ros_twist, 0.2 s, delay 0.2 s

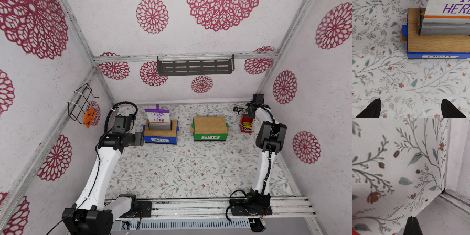R 605 -467 58, 60 -14 -78, 77 -17 62, 0. L 297 278 229, 57 -5 -82, -9 -100 0, 72. Camera -115 52 888, 64 1 -77, -2 -100 -3

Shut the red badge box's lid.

right_twist: {linear: {x: -0.075, y: 0.015, z: 0.032}, angular: {x: 0.00, y: 0.01, z: 0.00}}
right_gripper: {position: 0.000}
left_twist: {linear: {x: 0.000, y: 0.000, z: 0.000}, angular: {x: 0.00, y: 0.00, z: 0.00}}
left_gripper: {position: 0.072}
